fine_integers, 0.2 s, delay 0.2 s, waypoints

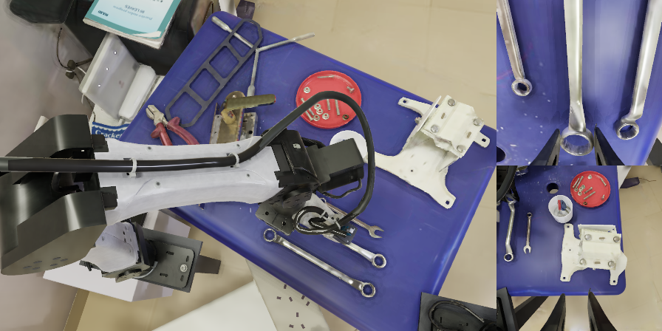R 256 -233 208, 18 56 -81, 95 -32 -1, 20. L 142 54 28, -4 -3 -100, -95 32 2, 31. Camera 24 35 663, 28 17 -95, 22 -97 -10
25641,-23285,20768,-21870,-15537,-6946,2011,14165,5444,2837,18004,-25142,80,3067

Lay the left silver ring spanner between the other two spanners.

25593,-23233,20870,-21887,-15516,-6953,2019,13831,5014,2380,17740,-25246,289,2466
